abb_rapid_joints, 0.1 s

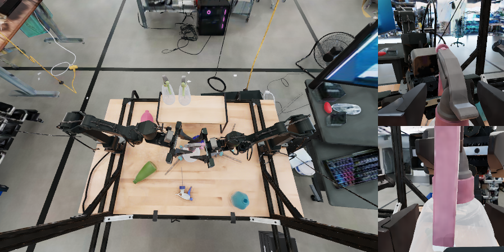R joints 9 92 40 59 -2 0, -68 2 264, -17 98 8, 99 17 2, 61. L joints -5 82 51 31 6 1, -68 3 319, -21 -98 -1, -98 21 0, 45. Camera -253 8 928, 42 1 -91, 1 -100 0
T_ROB_R: MoveAbsJ [8.7,92.4,39.7,58.6,-2.2,0.1], vmax, fine, tool0;
T_ROB_R: g_MoveTo 61.3;
T_ROB_L: MoveAbsJ [-4.6,81.8,50.5,30.6,6.4,0.6], vmax, fine, tool0;
T_ROB_L: g_MoveTo 45.4;

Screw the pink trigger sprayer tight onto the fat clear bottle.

T_ROB_R: MoveAbsJ [8.8,91.9,40.0,58.3,-1.4,-0.2], vmax, fine, tool0;
T_ROB_R: g_MoveTo 23.3;
T_ROB_L: MoveAbsJ [-4.4,78.0,48.1,27.8,6.2,0.7], vmax, fine, tool0;
T_ROB_L: g_MoveTo 45.2;
